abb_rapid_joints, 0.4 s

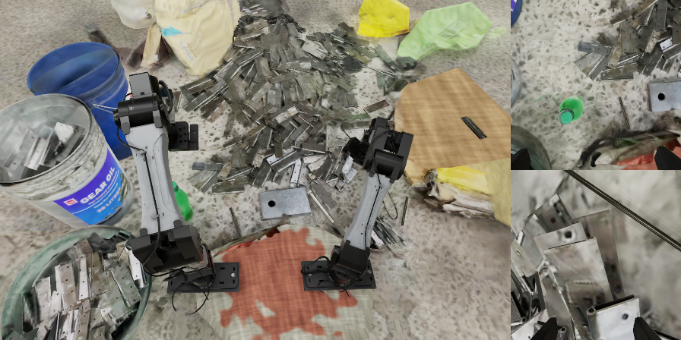R joints -24 145 98 -25 -19 16, 499 -355 51, 40 18 -90, -51 -77 -38, 59. L joints 14 78 97 -84 6 11, 276 249 435, 44 0 -90, 2 -100 1, 95. Camera -193 44 1030, 54 0 -84, -2 -100 -1
T_ROB_R: MoveAbsJ [-23.6,144.6,98.1,-25.3,-18.9,15.9], vmax, fine, tool0;
T_ROB_R: g_MoveTo 58.8;
T_ROB_L: MoveAbsJ [14.1,77.7,97.4,-84.4,6.4,11.1], vmax, fine, tool0;
T_ROB_L: g_MoveTo 94.6;

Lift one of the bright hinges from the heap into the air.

T_ROB_R: MoveAbsJ [-23.4,144.7,97.4,-24.8,-17.5,16.0], vmax, fine, tool0;
T_ROB_R: g_MoveTo 58.7;
